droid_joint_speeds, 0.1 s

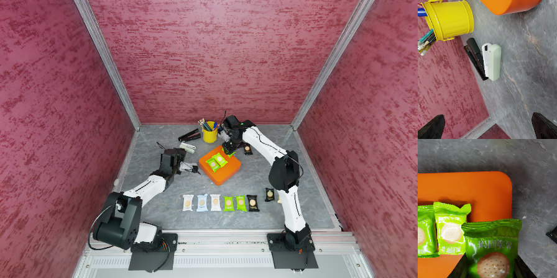R joints 30 129 123 -69 -2 -8, 429 -49 125, 20 15 -97, 62 -79 1, 40. L joints -15 79 36 10 -3 98, 383 215 127, 82 -15 -55, -50 27 -82, 91. Camera -131 74 893, 64 -1 -77, -1 -100 1

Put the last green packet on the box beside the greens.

[0.01, 0.03, 0.03, 0.01, 0.02, 0.00, 0.59, 0.00, 0.00, 0.00, 0.00, 0.00, 0.00, 0.00]
